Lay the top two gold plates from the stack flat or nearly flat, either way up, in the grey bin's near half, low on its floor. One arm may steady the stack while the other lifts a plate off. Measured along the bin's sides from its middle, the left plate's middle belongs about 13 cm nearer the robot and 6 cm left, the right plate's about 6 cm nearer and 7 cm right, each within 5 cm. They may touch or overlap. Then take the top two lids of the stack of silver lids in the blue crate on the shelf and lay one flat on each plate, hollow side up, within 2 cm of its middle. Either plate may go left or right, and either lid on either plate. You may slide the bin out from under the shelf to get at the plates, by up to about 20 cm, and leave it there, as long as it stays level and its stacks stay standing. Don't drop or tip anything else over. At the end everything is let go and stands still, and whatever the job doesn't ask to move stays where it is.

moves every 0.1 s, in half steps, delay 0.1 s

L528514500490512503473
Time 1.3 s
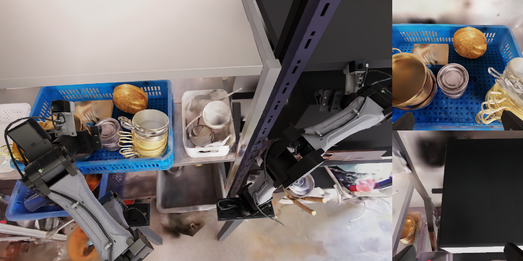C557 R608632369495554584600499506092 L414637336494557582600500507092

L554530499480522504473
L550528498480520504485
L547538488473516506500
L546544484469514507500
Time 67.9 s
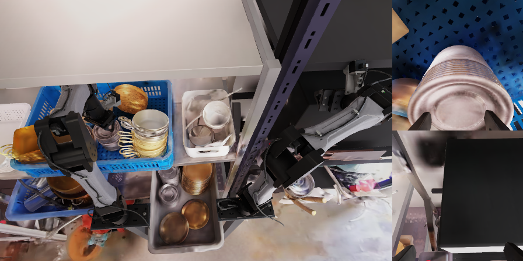C557 R608632369496554584600499506092 L408683366501600501589500455057

L501502494
L501500494
L500500496
L500500496
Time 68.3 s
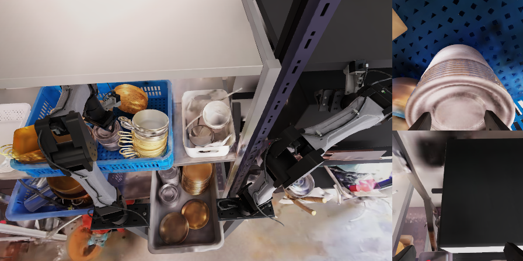C557 R608632369496554584600499506092 L408684366500600500590499456057

L502500496
L502500496
hold
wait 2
L500498500500500500535
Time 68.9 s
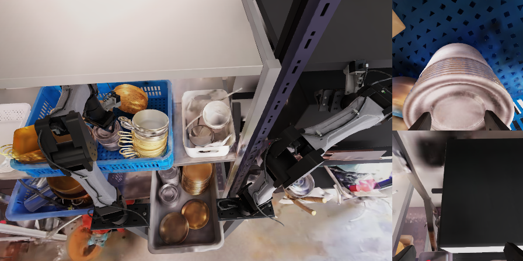C557 R608632369496554584600499506092 L408684365501600499590499456057

L500500500500500500535
L500500500502500500518
L500498500502500500509
L500500500502500500509
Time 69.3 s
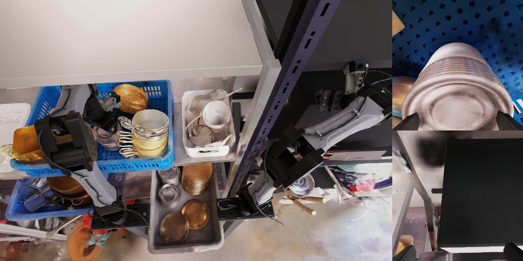C557 R608632369496554584600499506092 L408684365501600498590499456082

L500498502502500500509
L500486502502500500510
L500474502502500500510
L500458502510500501509
L500444504518500502509
L499434508536500503509
L499422508550502504509
L500424502562502505509
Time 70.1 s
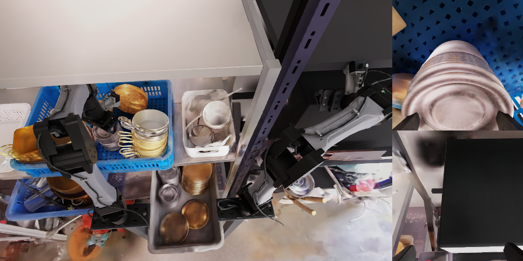C557 R608632369496554584600499506092 L408680363500600502590501456082

L499430506568502504509
L498450520554504503509
L499458536540506501509
L498468546530508501509
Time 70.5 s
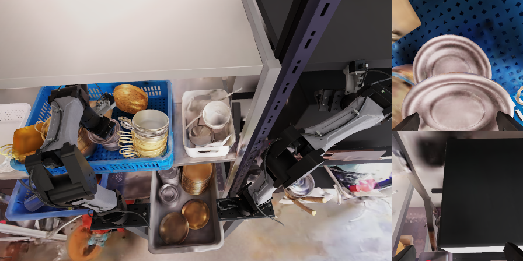C557 R608632369496554584600499506092 L408674358497598521591512459082

L499476540524506500510
L499476534520506500509
L499478530520506500509
L500478526516506499509
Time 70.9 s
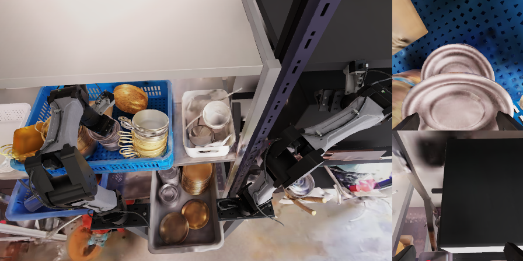C557 R608632369496554584600499506092 L408673361497597526590514459082

L500482518514504499509
L499484510510502501509
L499486506506500501509
L500492502504500500509
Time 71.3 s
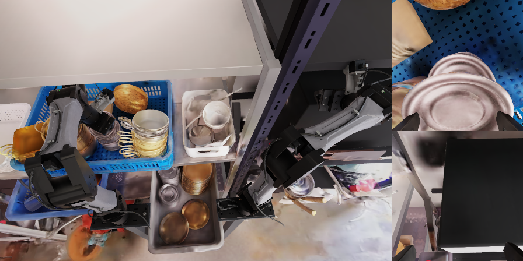C557 R608632369496554584600499506092 L408672363498595532589516458082

L500496500500500500509
L498496500500500500509
L498498500500500502509
L503476492516498497509
L505456486533498495509
